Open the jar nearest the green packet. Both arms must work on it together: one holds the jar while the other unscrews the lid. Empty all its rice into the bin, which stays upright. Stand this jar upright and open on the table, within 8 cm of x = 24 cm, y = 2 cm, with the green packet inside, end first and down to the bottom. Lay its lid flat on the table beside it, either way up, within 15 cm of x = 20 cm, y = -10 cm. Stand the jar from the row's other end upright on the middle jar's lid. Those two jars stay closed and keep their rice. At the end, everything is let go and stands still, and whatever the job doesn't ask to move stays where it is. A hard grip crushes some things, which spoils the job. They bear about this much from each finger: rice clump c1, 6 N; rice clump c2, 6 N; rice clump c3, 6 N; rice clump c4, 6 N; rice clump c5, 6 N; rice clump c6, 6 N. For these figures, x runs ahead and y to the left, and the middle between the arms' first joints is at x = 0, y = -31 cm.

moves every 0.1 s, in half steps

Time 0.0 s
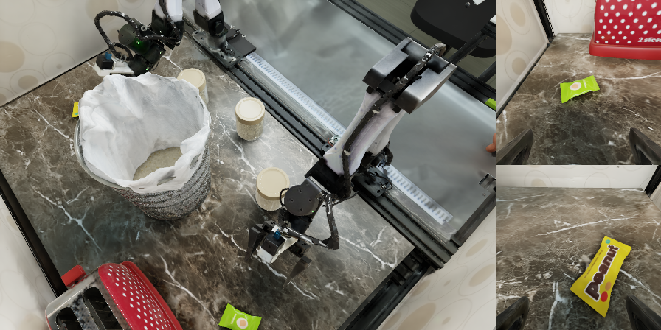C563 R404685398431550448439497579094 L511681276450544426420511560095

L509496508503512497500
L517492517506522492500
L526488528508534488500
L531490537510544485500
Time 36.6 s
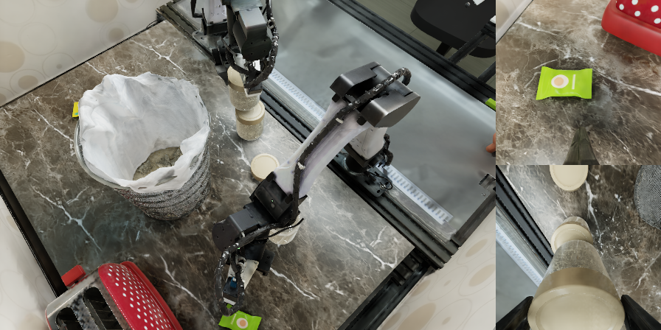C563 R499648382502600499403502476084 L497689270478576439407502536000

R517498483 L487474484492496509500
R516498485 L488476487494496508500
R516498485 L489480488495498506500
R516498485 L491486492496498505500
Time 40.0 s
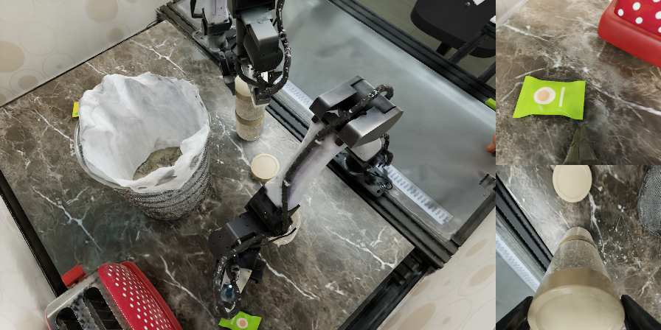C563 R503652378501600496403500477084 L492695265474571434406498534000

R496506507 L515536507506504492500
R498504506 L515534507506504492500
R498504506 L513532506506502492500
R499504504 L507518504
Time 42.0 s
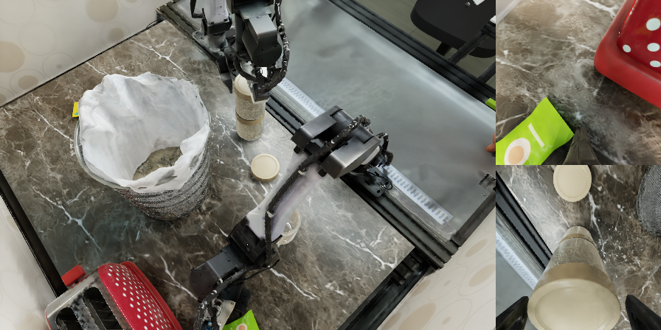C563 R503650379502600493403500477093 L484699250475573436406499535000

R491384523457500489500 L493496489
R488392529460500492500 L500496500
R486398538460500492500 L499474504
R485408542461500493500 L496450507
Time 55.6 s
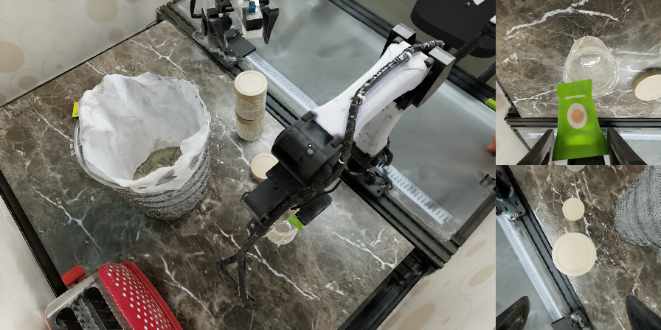C563 R500627387508593465403500476093 L528659307514599507439503580053

L488486511502494513500
L488486511502494513500
L488486511502494513500
L487486510501494511500
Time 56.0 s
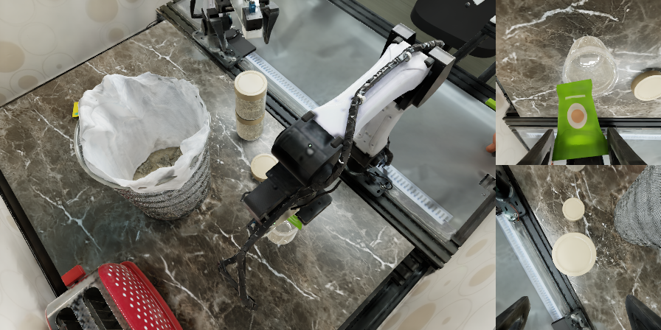C563 R500627387508593465403500476093 L528659307513599507438502579053

L491486508499496510500
L492486506499498510500
L493488502498500509500
L494492500
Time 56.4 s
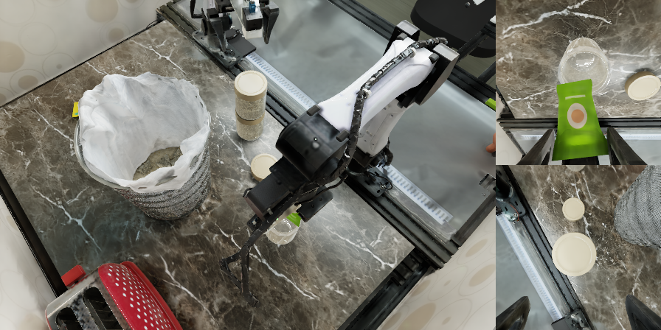C563 R500627387508593465403500476093 L527657308509599508437499578053

L496498499
L495500496
L497500495
L498500496
L498500496
L498500496
L498500496
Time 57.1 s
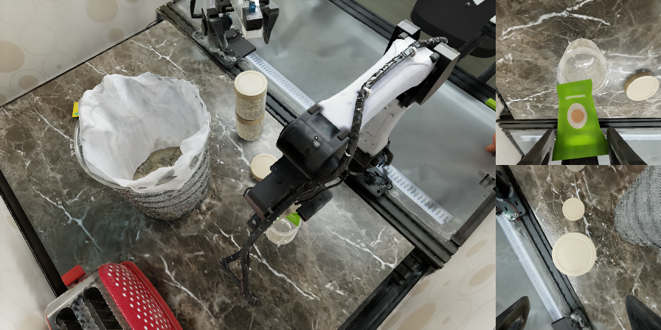C563 R500627387508593465403500476093 L527657308508599508437499578053

hold
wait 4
L497502503500502497500
L494506508503504497500
L490508512504506495500
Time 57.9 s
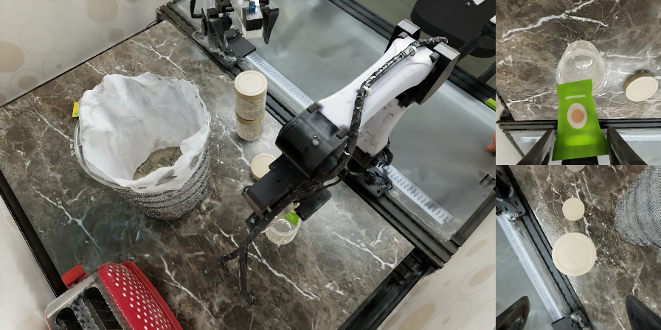C563 R500627387508593465403500476093 L526657308508599507438499579053

L490512512504506495500
L492518509506506492500
L495522506506504490500
L495526503508502488500
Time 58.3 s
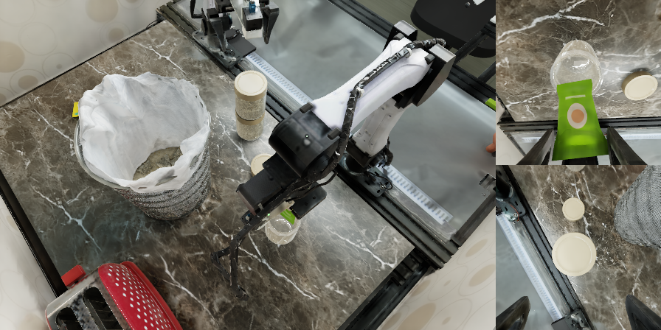C563 R500627387508593465403500476093 L525658310510599508440499580053

L495526503508502488500
L495522503508502491500
L494520500508500491500
L496520499508500491500
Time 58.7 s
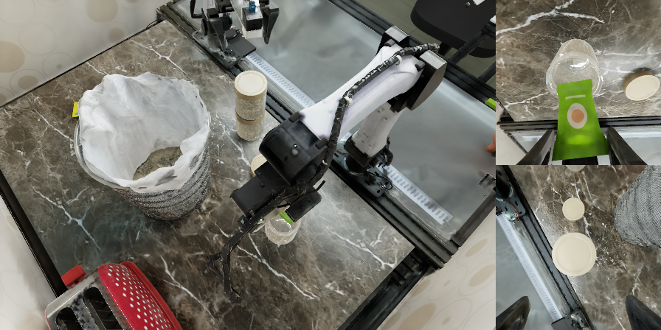C563 R500627387508593465403500476093 L524661309513599511441499581053

L496524499506500490500
L498526499508500488500
L498522499506500490500
L497524500508500491500
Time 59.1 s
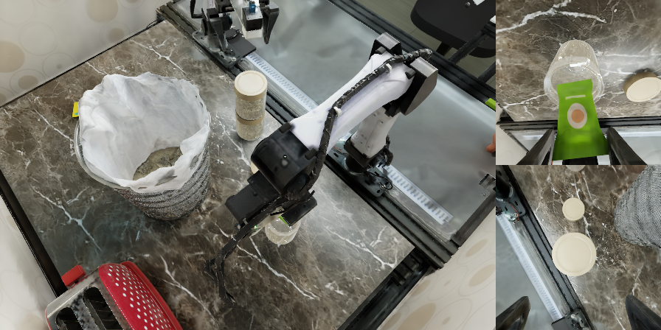C563 R500627387508593465403500476093 L523663309516598513441499581053

L498522499508500491500
L497524497508500491500
L497526497508500488500
L498524499506498490500
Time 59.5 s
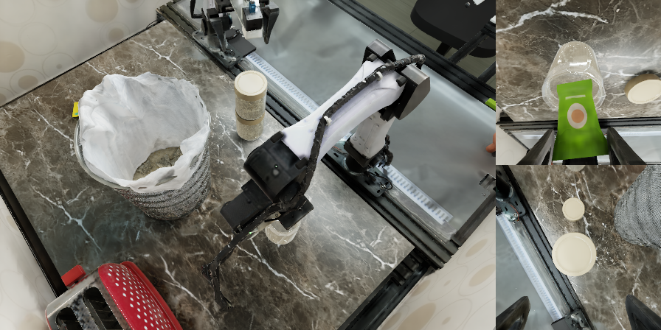C563 R500627387508593465403500476093 L522666308519597515441499581053

L500524500508498491500
L501522498508498491500
L501526498509498489500
L500528497509500487500
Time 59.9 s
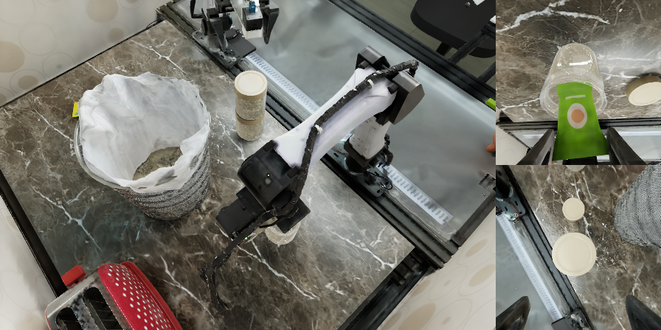C563 R500627387508593465403500476093 L521668308522596517441499581053

L502524501508500488500
L503522500508500488500
L504522501509498489500
L504526501509498489500
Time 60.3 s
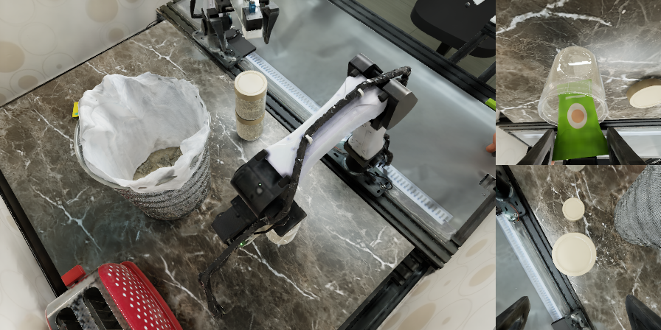C563 R500627387508593465403500476093 L521671307524595519441499581053

L506528502509498487500
L506524502508498488500
L506524502508498488500
L506524502509498489500
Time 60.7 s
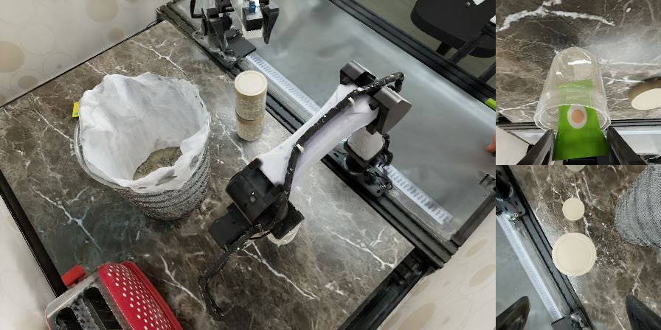C563 R500627387508593465403500476093 L520673307527594521441499581053

L504526501510498488500
L504528501509498487500
L507524501509498487500
L510520503506498490500
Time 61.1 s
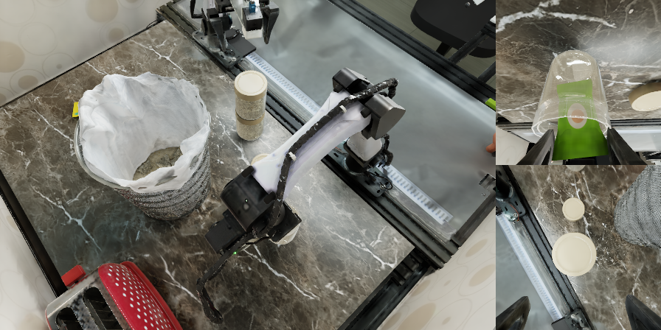C563 R500627387508593465403500476093 L520675307529593523441498580053

L510520503506498490500
L510520503505498491500
L510520503505498491500
L510520503505498491500
L510520503505498491500
L510518503505498491500
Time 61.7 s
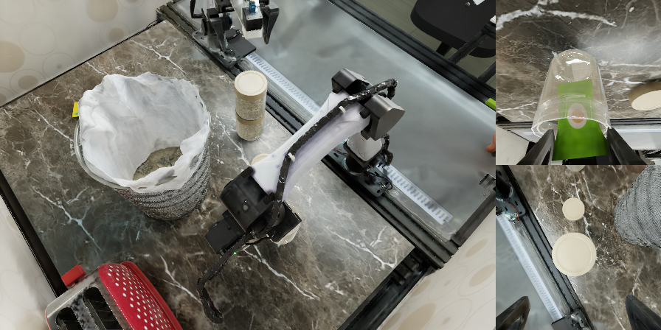C563 R500627387508593465403500476093 L520675307530592524441498580053

L500500500500500500500
L500500500
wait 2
L500496500
L500490500
L500488500500500500514
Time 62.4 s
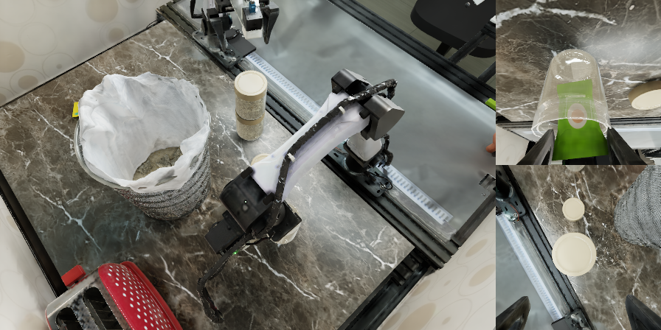C563 R500627387508593465403500476093 L520675307530592524441498580055

L500490500500500500506
L500490500
L503492503
L503492503
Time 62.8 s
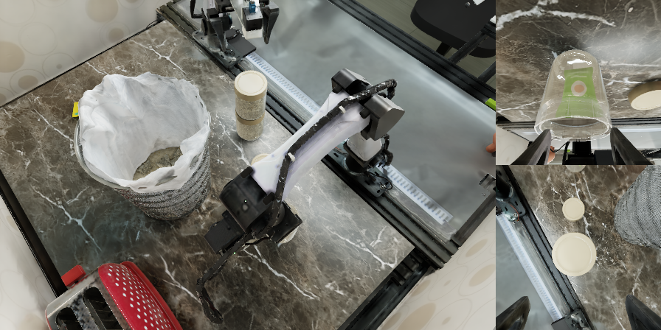C563 R500627387508593465403500476093 L520675307529593524441498580059

L503492503
L503492503
L503492503
L505494504
L505490504499500502500
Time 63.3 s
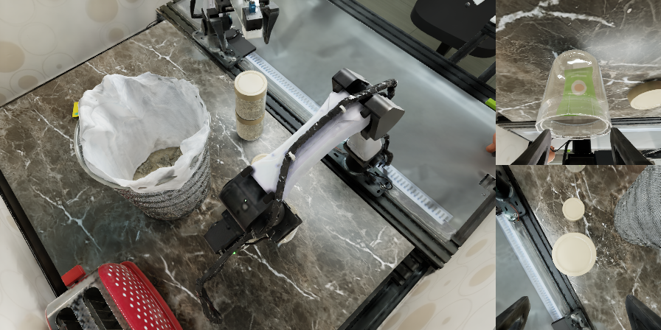C563 R500627387508593465403500476093 L520674307529593524441498580059

L503488503495500506500
L503474503491500511500
L503460503487500515500
L514448512483500520500
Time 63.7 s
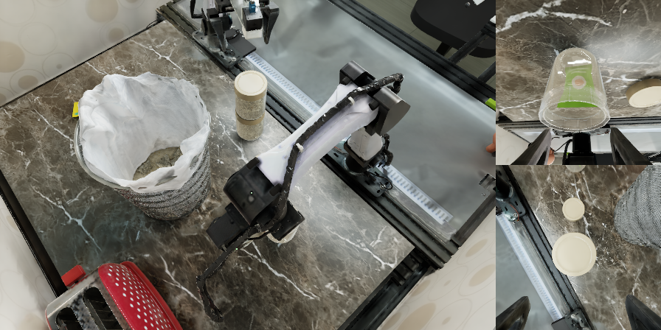C563 R500627387508593465403500476093 L520670307525594521441498580059

L527446523481498523500
L538456532482498521522
L535466527483498520522
L524480521484498515512
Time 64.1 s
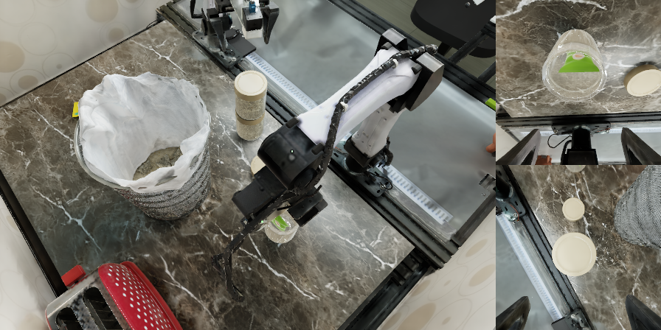C563 R500627387508593465403500476093 L527662312516598514440499580080

L512492513488498511500
L509498511489498509514
L506498508489498509514
L506496508490498512508
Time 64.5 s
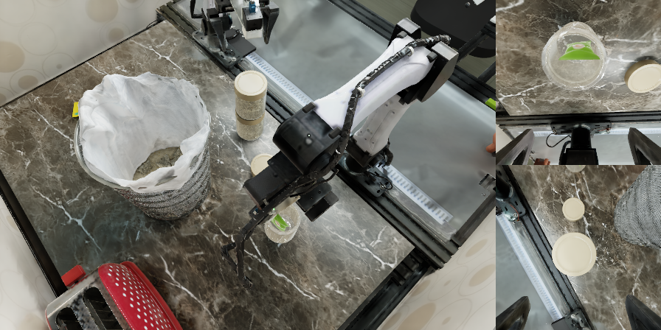C563 R500627387508593465403500476093 L530661314513599511440499580094

L506494508490500512500
L505494507491500511500
L505496507491500511500
L502498507491500508500
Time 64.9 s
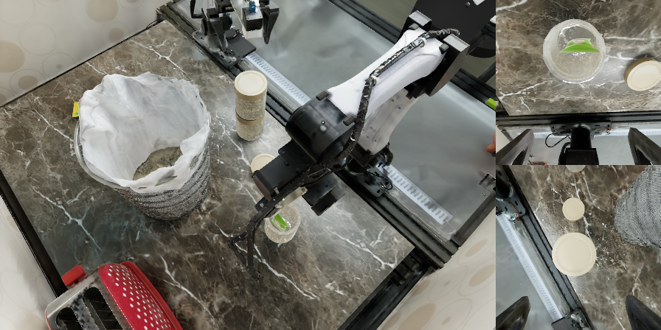C563 R500627387508593465403500476093 L531659316510599508440499580094

L499502504492500506500
L496502499494498508500
L495504496495498506500
L495504496495498506500
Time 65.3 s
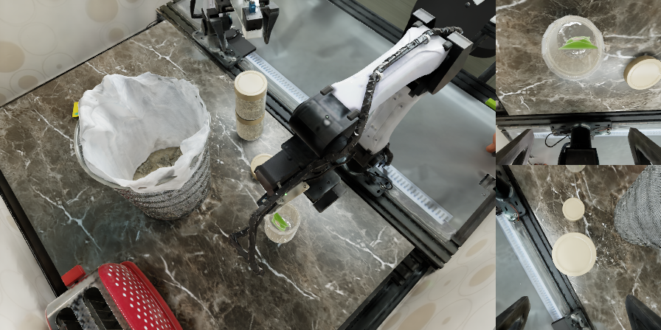C563 R500627387508593465403500476093 L532658317509599507440500580094

L493504496495498506500
L493504496495498506500
L494504495496498505500
L495502496
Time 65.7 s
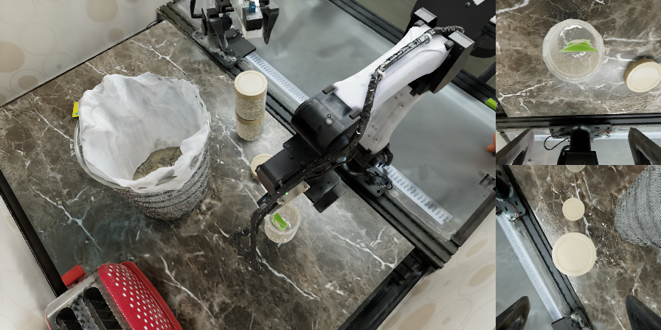C563 R500627387508593465403500476093 L532659317507600506440500580094

hold
hold
hold
hold
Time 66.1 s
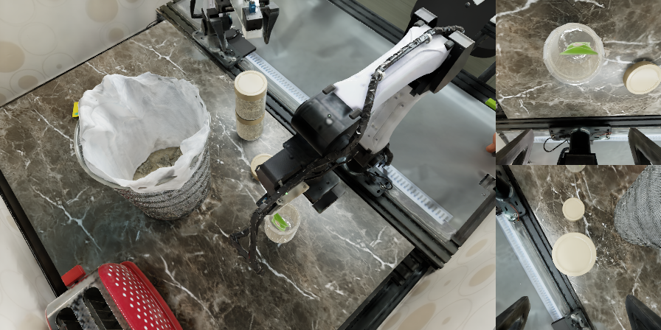C563 R500627387508593465403500476093 L531659316506600505439500580094

hold
hold
hold
hold
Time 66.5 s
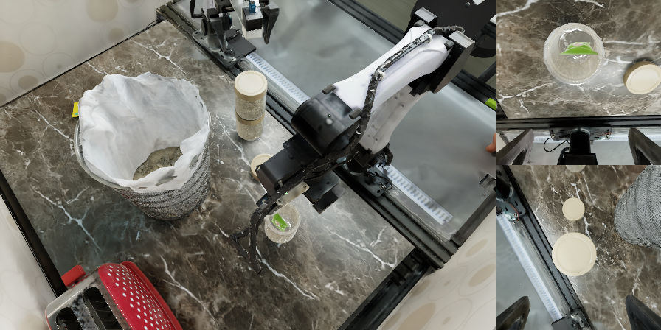C563 R500627387508593465403500476093 L531659316506600505439500580094

hold
hold
hold
hold
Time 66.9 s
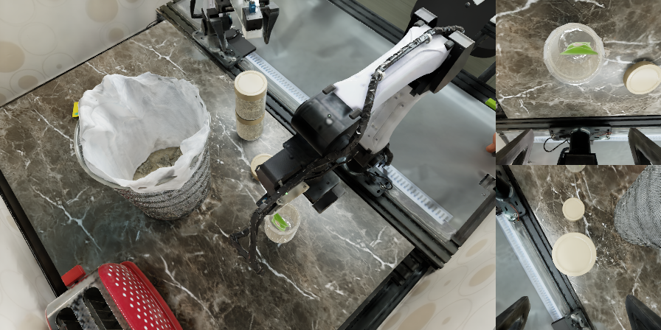C563 R500627387508593465403500476093 L531659316506600505439500580094

hold
hold
hold
hold
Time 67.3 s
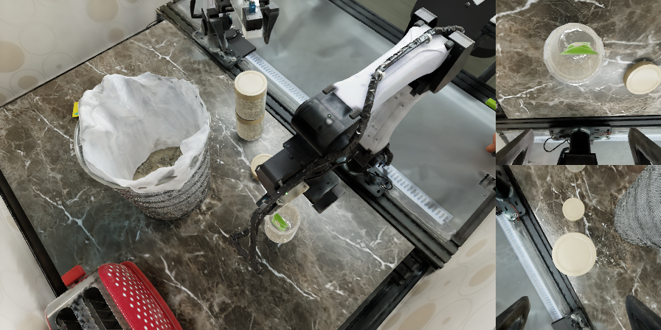C563 R500627387508593465403500476093 L531659316506600505439500580094

done
